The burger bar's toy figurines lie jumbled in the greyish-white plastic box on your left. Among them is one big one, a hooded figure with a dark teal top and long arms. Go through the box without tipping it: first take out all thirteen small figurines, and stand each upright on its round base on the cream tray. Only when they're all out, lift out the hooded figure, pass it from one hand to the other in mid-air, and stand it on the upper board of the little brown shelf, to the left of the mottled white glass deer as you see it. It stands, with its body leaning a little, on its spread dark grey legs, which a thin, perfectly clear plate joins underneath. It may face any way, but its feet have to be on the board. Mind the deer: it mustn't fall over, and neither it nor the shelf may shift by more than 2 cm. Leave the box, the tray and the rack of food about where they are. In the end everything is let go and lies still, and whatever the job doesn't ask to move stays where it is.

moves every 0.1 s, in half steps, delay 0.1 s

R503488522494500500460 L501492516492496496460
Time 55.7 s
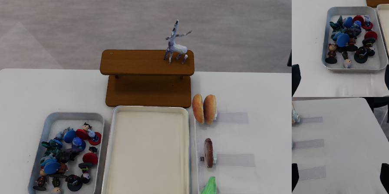C558 R578665273514555582598501482100 L420666281503559580600501496100

R504474546488498501460 L502484532486492493460
R507464570486498499460 L503478552479490489460
R500500500500500500475 L500500500500500500473
R500500500500500500488 L500500500500500500487
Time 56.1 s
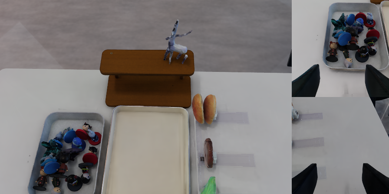C558 R578664279513562577599501483049 L420666283501564576600500499048

R502504496 L500504492
R502500506 L500504500
R502494504 L500504500
R504494504 L500504500
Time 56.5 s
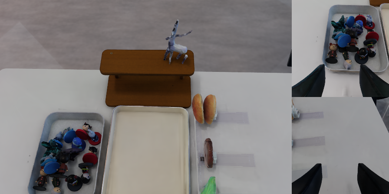C558 R578665278512563577599502483042 L420665283501563578600500499040

R502492504 L500504500
R505488516498500498500 L501504512494496494500
R505482528496500498500 L501502526489490489500
R509476552492498498500 L502500544487482483500
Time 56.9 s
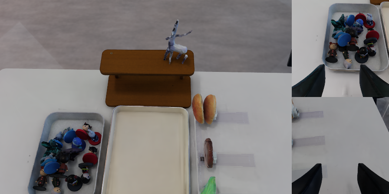C558 R578665279512564576599501483042 L420666283501565576600499499040

R510472572490498498500 L503494560487478477500
R510474572492498498500 L503488558491480478500
R504480576492494498500 L505492560493478476500
R498484580492492498500 L507498564493476476500
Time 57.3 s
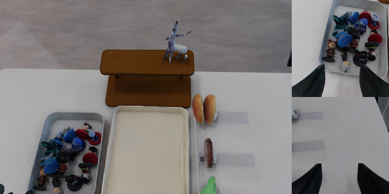C558 R579662289511570571599500484042 L420667291500573569599490511040

R494488576492490498500 L507500562493478478500
R476492571494484500500 L505508570491478484500
R459496568496476500500 L502514578490482493500
R453498562496474500500 L502516578492484494500
